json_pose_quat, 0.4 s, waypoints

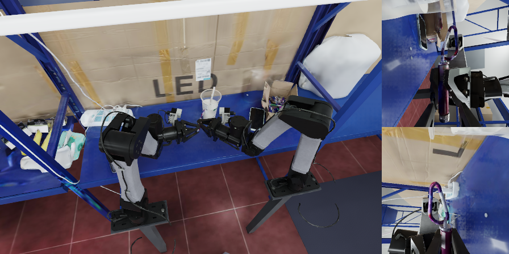R 297 13 130, 72 69 -11, 4 -19 -98, 12. L 264 38 130, 7 -99 -7, -17 -8 98, 31. Camera -248 159 815, 61 -12 -79, -19 -98 -1
{"right": {"position": [0.297, 0.013, 0.130], "rotation": [0.591, -0.707, 0.232, -0.313], "gripper": 0.012}, "left": {"position": [0.264, 0.038, 0.130], "rotation": [0.676, 0.731, -0.036, 0.083], "gripper": 0.031}}

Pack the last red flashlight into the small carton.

{"right": {"position": [0.289, -0.008, 0.135], "rotation": [0.584, -0.713, 0.231, -0.313], "gripper": 0.000}, "left": {"position": [0.265, 0.062, 0.134], "rotation": [0.673, 0.733, -0.040, 0.085], "gripper": 0.032}}
